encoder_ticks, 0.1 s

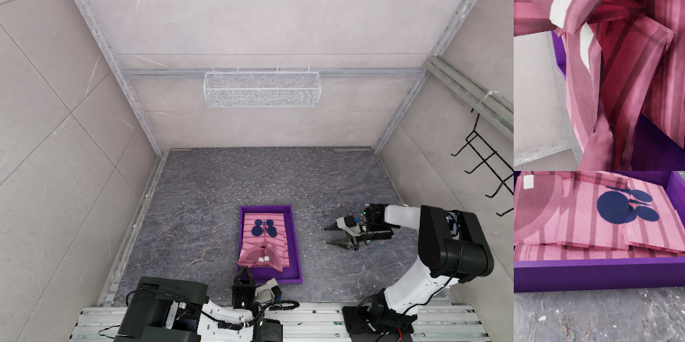R joints -11 104 47 -54 -69 -113, 243 -192 79, 5 94 -33, 100 -5 1, 47. L joints -96 99 35 -44 -68 -12, 136 107 70, 94 1 -35, -35 10 -93, 9. Camera -51 68 801, 64 0 -77, -1 -100 0
1924,3231,2579,1432,1268,761,47,954,3174,2448,1543,1274,1909,9

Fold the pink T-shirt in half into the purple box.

1924,3231,2579,1432,1268,761,48,958,3184,2472,1577,1315,1945,5
